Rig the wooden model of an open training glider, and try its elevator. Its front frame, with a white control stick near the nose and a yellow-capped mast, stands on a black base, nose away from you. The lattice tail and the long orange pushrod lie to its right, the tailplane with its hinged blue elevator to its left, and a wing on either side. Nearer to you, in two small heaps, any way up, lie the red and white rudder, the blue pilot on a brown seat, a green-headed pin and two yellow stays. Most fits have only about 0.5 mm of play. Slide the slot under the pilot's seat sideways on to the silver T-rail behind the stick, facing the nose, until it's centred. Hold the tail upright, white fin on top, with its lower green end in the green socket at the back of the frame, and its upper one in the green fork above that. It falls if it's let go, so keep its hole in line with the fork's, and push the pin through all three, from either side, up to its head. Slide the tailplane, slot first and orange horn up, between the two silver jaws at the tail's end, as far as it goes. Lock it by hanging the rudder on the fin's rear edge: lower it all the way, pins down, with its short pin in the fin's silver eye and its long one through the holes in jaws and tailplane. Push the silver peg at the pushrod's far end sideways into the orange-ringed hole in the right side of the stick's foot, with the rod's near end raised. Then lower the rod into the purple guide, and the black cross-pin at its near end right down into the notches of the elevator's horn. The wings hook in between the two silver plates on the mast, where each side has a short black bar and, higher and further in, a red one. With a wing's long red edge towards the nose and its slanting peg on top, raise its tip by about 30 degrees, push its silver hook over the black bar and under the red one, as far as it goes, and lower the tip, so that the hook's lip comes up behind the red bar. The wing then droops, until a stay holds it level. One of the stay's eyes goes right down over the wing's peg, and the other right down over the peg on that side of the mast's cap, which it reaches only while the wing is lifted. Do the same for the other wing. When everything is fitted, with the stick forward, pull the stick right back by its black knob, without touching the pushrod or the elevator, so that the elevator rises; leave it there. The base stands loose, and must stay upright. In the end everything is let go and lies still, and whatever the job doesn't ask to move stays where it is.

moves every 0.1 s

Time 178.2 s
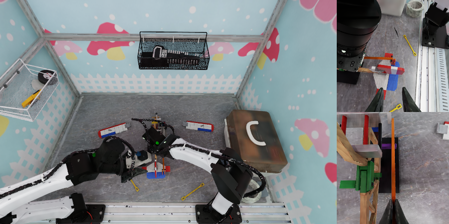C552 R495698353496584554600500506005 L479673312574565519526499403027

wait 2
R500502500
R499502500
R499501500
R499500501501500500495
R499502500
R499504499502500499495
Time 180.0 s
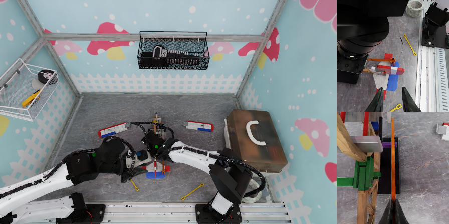C552 R494700352497581558600499506005 L479673312574565519526499403027

hold
hold
hold
R501501500500500500514
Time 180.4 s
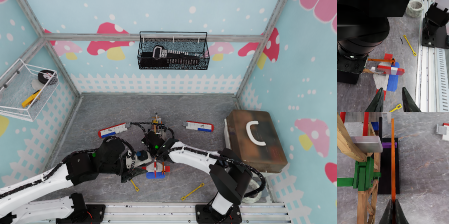C552 R494700352497581558600499506006 L479673312574565519526499403027

R501501500500500500513
R501501500500500500510
R499498501
R498497502
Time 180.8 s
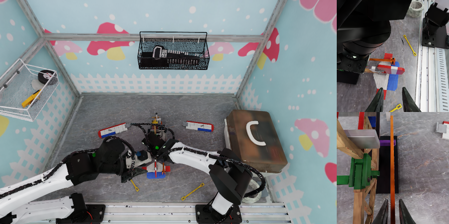C552 R495701352498582558600498506017 L479673312574565519526499403027

R498497502
R499497502
R499497502
R499497502
R499497501
R499497501
R499498501
R499497501
R499497501
R499497501
R499498501
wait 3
L489500503
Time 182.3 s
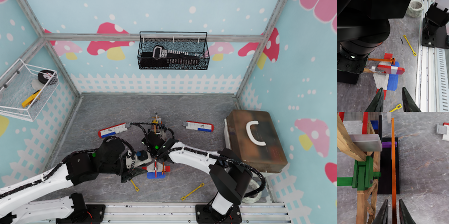C552 R495700352497581558600499506017 L479673312574565519526499403027

L478501506500500501500
L463502514500501502540
L454504518500503502540
L463511533499504503533
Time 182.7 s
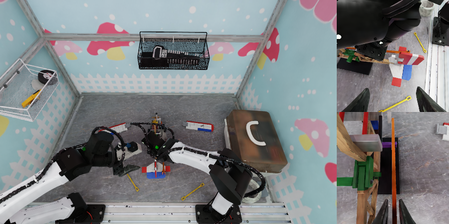C552 R495700352497581558600499506017 L467672322572565526534501406070

L477514544498507503513
L490515552498509501507
L494516558500508499500
R501489500 L491517557502507496500
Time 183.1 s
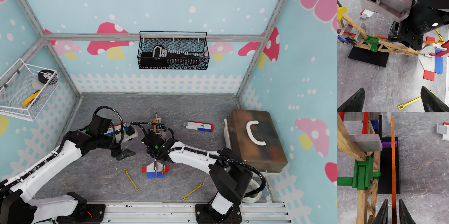C552 R494700352497581558600499506017 L460680342568570523536496407080

R501477500 L490512559505507494500
R518466502498498498540 L485515561506506493500
R536461503497497497540 L482519559505505494500
R549470512489486491540 L476524554505504493500
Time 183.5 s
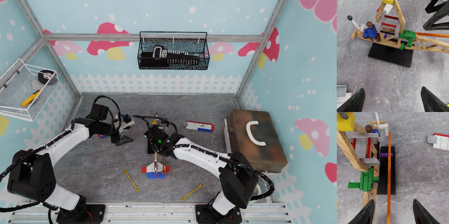C552 R500689355497581559600499507061 L452689363569568525537496407080

R549482521481476486524 L473526552505504493500
R537500526476464486513 L468530548506503493500
R527516523473455488500 L466532545506503492500
R517535519474448494500 L463533539506502492500
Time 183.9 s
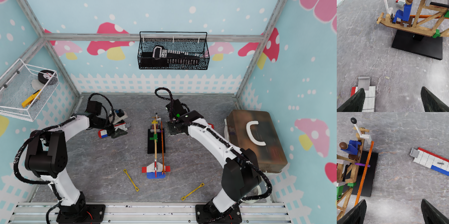C552 R515683369494590543595492530079 L439701380571565529540497408080

R511541519476445501500 L462534536506502492500
R508543523483444510500 L466530527506502492500
R505541528489444517500 L472526520506502493500
R508541530497446524500 L482518511505503493500
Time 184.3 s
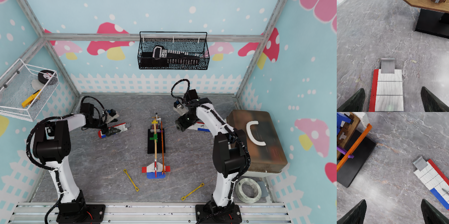C552 R523694380478595522576503564079 L427712390572561533543498410080

R510540531503448529500 L489512507504504494500
R516538528511453532500 L497505502503504495500
R519534527517457535500 L501501499502504495500
R518526520520465533500 L504500496500503495500
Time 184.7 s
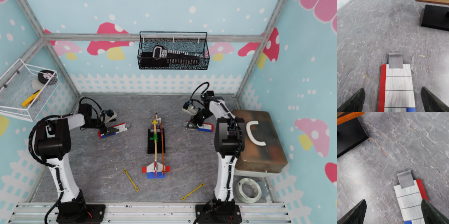C552 R536710395446583511538512592079 L424714393573559535542502409080

R515518517522472531500 L504501495499503495500
R507510507518480526500 L503502495499502496500
R501504503515485521500 L503502495499502496500
R494501498509490516500 L502502495498502496500
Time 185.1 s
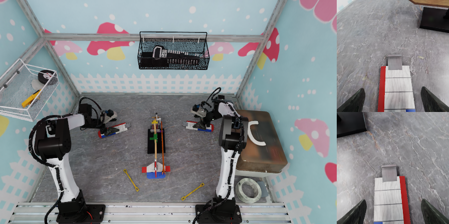C552 R542714401430570515520499598079 L424714393575557534541501409080

R491500496504493513500 L502503495498501497500
R491501495500496510500 L501502496
R492503494498498509500 L501500497
R493505493496499508500 L500501498
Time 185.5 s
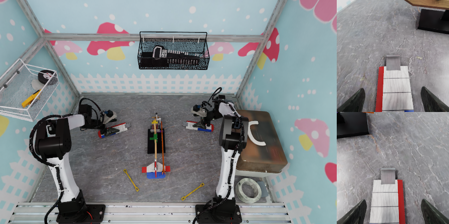C552 R541713402427566516516494599079 L424714392576556533540500408080

R493506492495499508500 L500501498
R494506492495499507500
R496505493496500505500
R498500495497500503500
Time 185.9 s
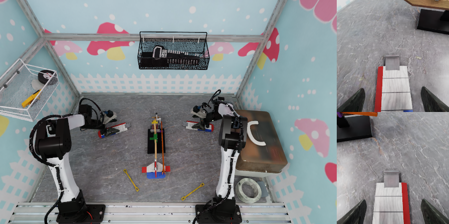C552 R540715401423563513515498599079 L424714392576556533540499408080

R500499497
R501500498
hold
hold
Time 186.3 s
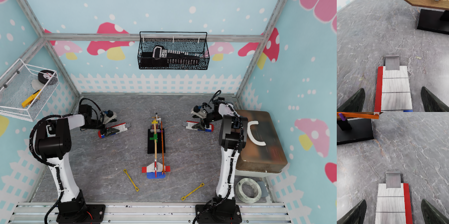C552 R540714400422562512515500599079 L424714392576556533540499408080

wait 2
R497506501 L503505501
R495510502 L506509502
R493513502 L507512503
R493513501 L507512504
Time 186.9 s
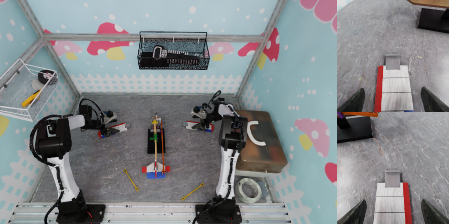C552 R540716400422562513515499599079 L424716392576555533541499409080

R493512501 L507512504
R492513500 L508511503
R492513499 L508509503
R491514498 L508511502
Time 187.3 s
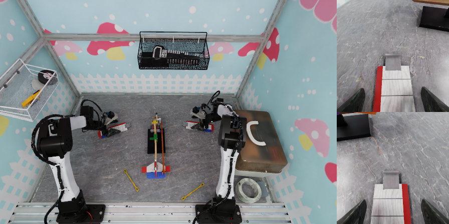C552 R539717401422562514515498599079 L425718393576555534541499409080

R491515498 L508512502
R492513499 L507511502
R493509500 L506509502
R494505501 L504506502
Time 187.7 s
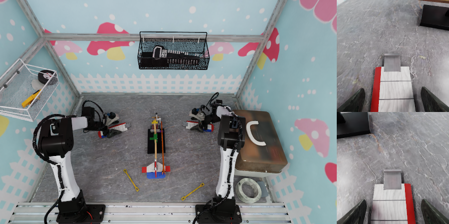C552 R538720400422562513516499599079 L426719393577555533541499409080

R494503500 L504505502
R494503500 L504506502
R495503499 L504506501
R497502500 L503505501
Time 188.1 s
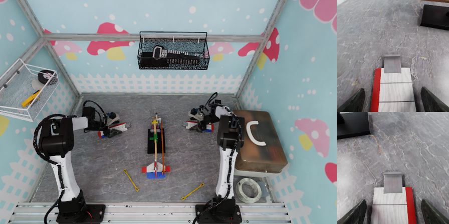C552 R537720400422562512515499599079 L427720393577555533540499409080

L501504501
L500502501
hold
hold
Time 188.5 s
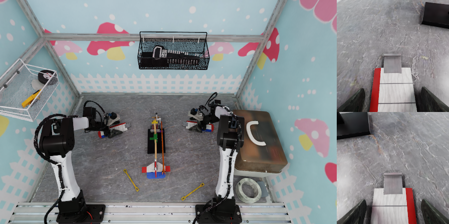C552 R536721400422562513515499599079 L427721393576556534541499409080

hold
hold
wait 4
R501501500500500500469 L500500500500501500468
R501501500500500500469 L500500500500501500468
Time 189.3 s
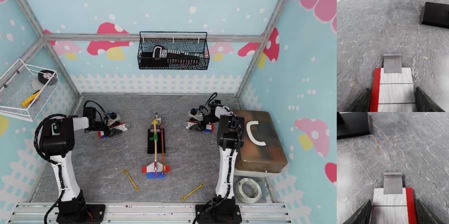C552 R536721400422562513515499599062 L427721393576556534541499409062

R501501499500500500484 L500500500500501500484
R500501499500499500489 L500500500500501500490
R500500499500499500489 L500500500500501500490
R500500499500500500489 L500500500500501500490
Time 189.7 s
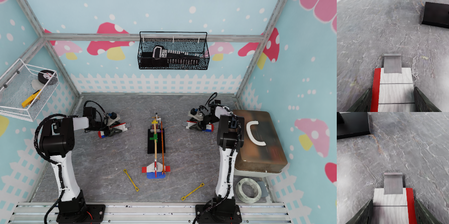C552 R536721400422562512515499599059 L427721393576556533541499409059

hold
hold
hold
hold
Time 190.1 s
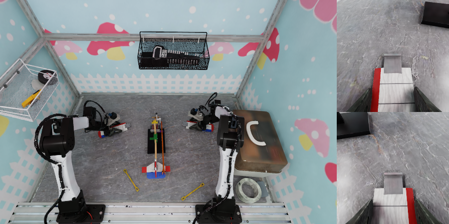C552 R536721400422562512515499599059 L427721393576556533540499408059

R499489500 L500488500
R499477499500500499490 L499477500
R486460493498497493490 L503455498500502501490
R474443488497494486490 L507434497501503503490
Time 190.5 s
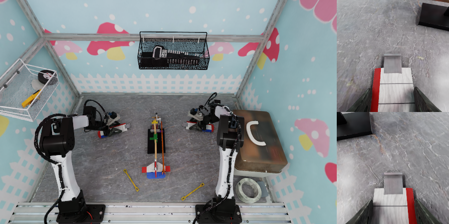C552 R535720399424564509514503599059 L428719392576558529539494408059

R462427479498491479490 L515416490503507505490
R456415473500490476490 L523407480504510507490
R461415463501491474490 L529419462502514508490
R469422458500493474490 L530436447499516510490
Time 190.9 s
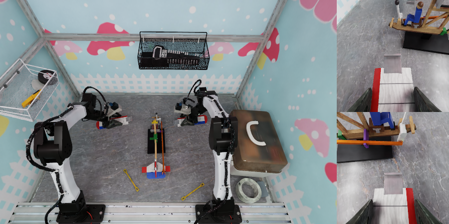C552 R519699391440580499500501600059 L436695387576561522528500404059

R473432454500496474490 L525456444497515510490
R473438453501497475490 L519465447498514510490
R473449458503499479490 L511472460500511508490
R474457466504501482490 L505474471502508506490
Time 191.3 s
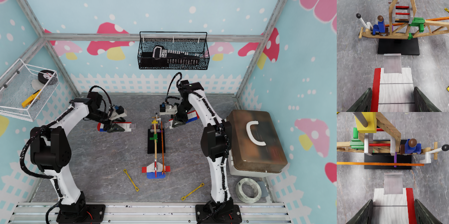C552 R507685378460592493490503599059 L443687373573568507513495401059

R482471480505503486490 L501477483503504504490
R488480491505505490490 L499480491504502503490
R496485498504505494490 L499481496505501502490
R501487502504505497490 L499481498506500501490
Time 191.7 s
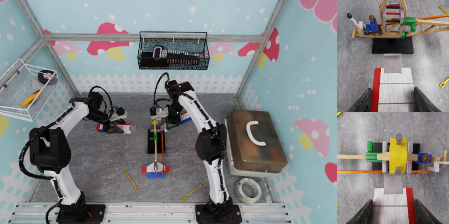C552 R501682373470595494490503599059 L443687370572570504511494401059

R503487504504504499490 L499482499506500501490
R502489504504503500490 L500482499506500500490
R501488504504502500490 L500484499506500500490
R500488504504502501490 L500489500504500500490
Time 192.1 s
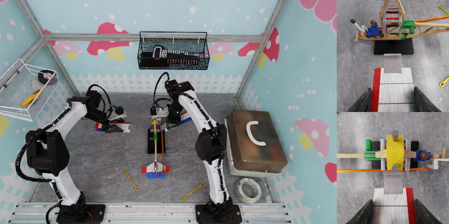C552 R502682374472596496492502600059 L443683370571570507510499401059

R500488503504502501490 L500496501
R500491502503501501490
R500492501 L500503501
R499492501 L500502501
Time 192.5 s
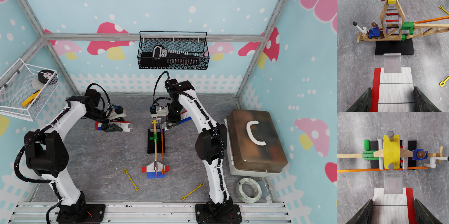C552 R502681374472596497493502600059 L443682370571570508510500401059

R499492501 L500502500
R499492501 L500502500
R500494501 L500502500
R500497501 L500502500
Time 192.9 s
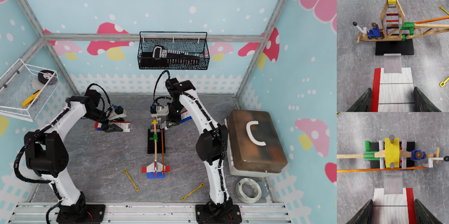C552 R502679374471596498493500600059 L443682370571570508510500401059

L500502500
R500502500 L500502500
R499502500
R500502500 L500502500
R500502500 L500502500
R500502500
R500502500
R500502500
R500502500
R500502500
R499502500
R500502500
R500502500
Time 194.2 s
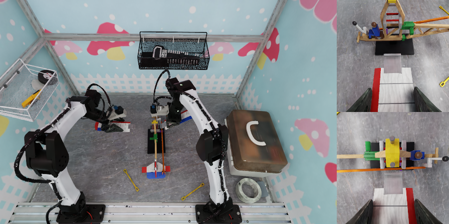C552 R502679374471596499493499600059 L443682370571570507510500401059

hold
R500502500
R498503500
R496504501
R495505500
R495506500
R496506500
R496506499
R497507498
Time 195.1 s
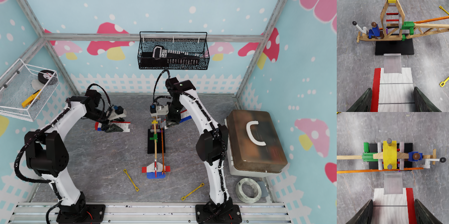C552 R501678375471596500493498600059 L443682370571570507510500401059

R498507498
R498507497
R498507497
R498505497
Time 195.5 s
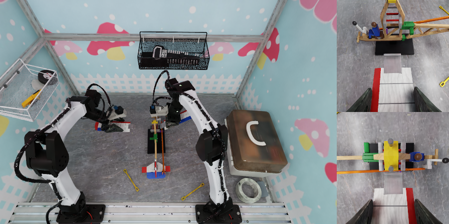C552 R501679374471596499493499600059 L443682370571570507510500401059

R499503499
R500502500
R501502500
hold
hold
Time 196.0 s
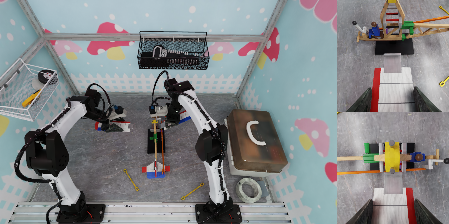C552 R501680374471596499493499600059 L443682370571570507510500401059

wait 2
R499501501
R498502501
R497502501
R496503500
R495504500
R494504499
